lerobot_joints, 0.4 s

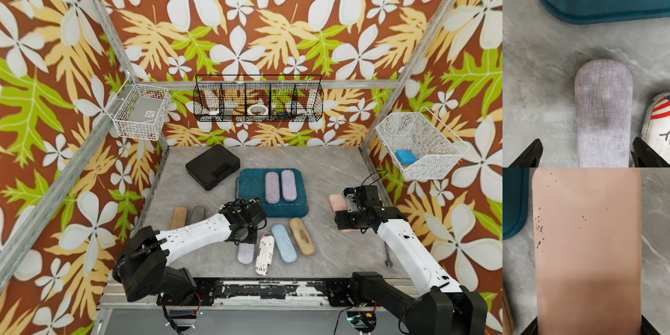R joints 1 61 44 -50 -1 -2, 238 -296 106, 39 3 -92, 6 -100 0, 67. L joints -53 82 53 -50 -12 -47, 191 108 73, 27 -2 -96, -8 -100 0, 74. Camera -117 63 864, 64 1 -77, 0 -100 -1
{"right_j1.pos": 0.5, "right_j2.pos": 60.8, "right_j3.pos": 43.8, "right_j4.pos": -49.8, "right_j5.pos": -1.0, "right_j6.pos": -2.1, "right_grip.pos": 72, "left_j1.pos": -52.5, "left_j2.pos": 82.5, "left_j3.pos": 53.0, "left_j4.pos": -50.3, "left_j5.pos": -11.5, "left_j6.pos": -46.8, "left_grip.pos": 79}

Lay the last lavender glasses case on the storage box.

{"right_j1.pos": 0.5, "right_j2.pos": 60.8, "right_j3.pos": 43.8, "right_j4.pos": -49.8, "right_j5.pos": -1.0, "right_j6.pos": -2.1, "right_grip.pos": 55, "left_j1.pos": -55.6, "left_j2.pos": 84.9, "left_j3.pos": 55.8, "left_j4.pos": -50.5, "left_j5.pos": -13.8, "left_j6.pos": -50.7, "left_grip.pos": 80}
